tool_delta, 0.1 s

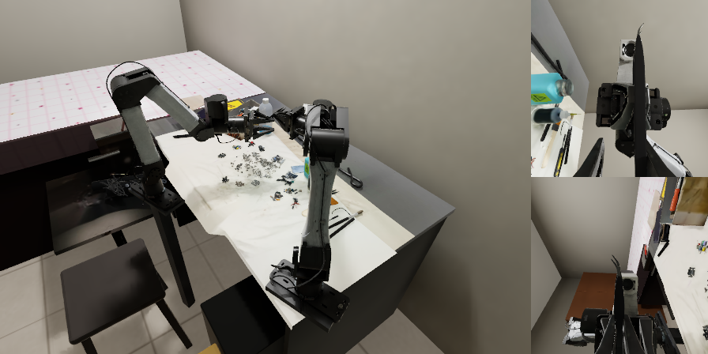R 42 477 934, -76 -1 65, 3 100 5, 8. L 19 492 894, 100 0 0, 0 -100 -3, 35. Camera 717, 0 63 78, 100 0 0

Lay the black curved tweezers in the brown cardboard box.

R503507494498502502492 L511505496498504502501
